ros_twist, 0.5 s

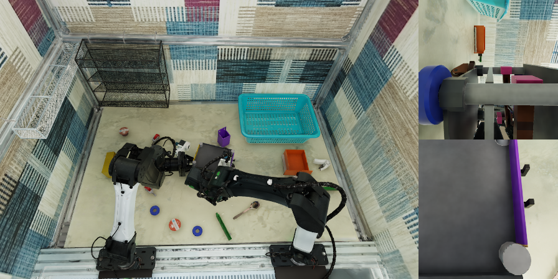R 249 -38 120, 60 -18 -78, -30 -95 -1, 11. L 343 46 76, 3 -100 -2, 2 -2 100, 6. Camera -168 33 982, 57 -3 -82, -2 -100 1

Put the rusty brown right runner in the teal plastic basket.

right_twist: {linear: {x: -0.053, y: 0.023, z: 0.010}, angular: {x: -0.01, y: 0.00, z: -0.05}}
right_gripper: {position: 0.000}
left_twist: {linear: {x: 0.000, y: -0.001, z: 0.000}, angular: {x: 0.00, y: 0.00, z: 0.00}}
left_gripper: {position: 0.000}
